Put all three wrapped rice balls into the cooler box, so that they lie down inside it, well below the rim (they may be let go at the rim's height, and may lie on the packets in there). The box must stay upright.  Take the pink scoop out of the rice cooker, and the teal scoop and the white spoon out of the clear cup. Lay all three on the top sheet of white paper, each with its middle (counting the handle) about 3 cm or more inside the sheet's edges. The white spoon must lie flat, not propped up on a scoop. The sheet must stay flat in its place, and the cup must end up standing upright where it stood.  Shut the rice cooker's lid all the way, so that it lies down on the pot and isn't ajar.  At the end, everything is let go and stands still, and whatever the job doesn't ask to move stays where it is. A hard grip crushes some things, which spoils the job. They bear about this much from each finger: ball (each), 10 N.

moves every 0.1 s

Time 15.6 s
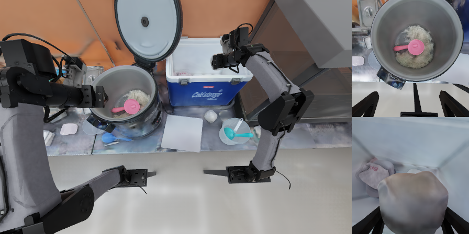C567 R561628390490576564598498518076 L425598310497589546600502503092

R498519517503499502500
R499519516502499502500
R499519516502499502517
R499517515502499502517
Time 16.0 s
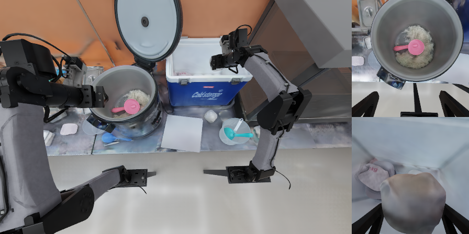C567 R561631392489576564598499518087 L425598310497589546600502503092

R499512511502499501509
R499508506
R498505502
R499504500
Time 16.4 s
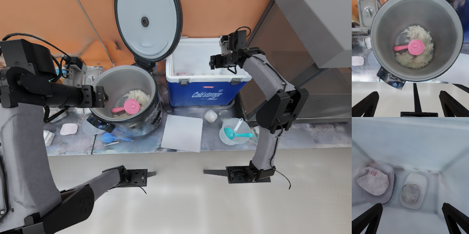C567 R560632395488574566598500519092 L425598310497589546600502503092

R500504498
R500503498
R500502498
R500501498
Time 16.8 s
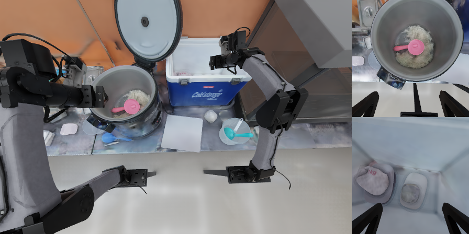C567 R560633395488574566598500519092 L425598310497589546600502503092

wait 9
R504484485500499500500
R507466472500497500500
R513457461502495500500
R517440459506493502500
